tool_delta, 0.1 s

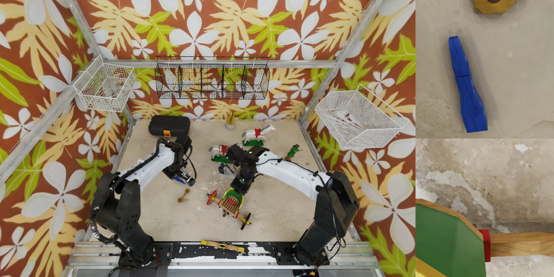R 135 709 273, -13 98 -14, 57 19 80, 4. L -160 713 369, -20 96 17, -65 0 -76, 41. Camera 799, 0 78 63, 100 0 0

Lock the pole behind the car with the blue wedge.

R501498506505500500496 L502499500500501501499
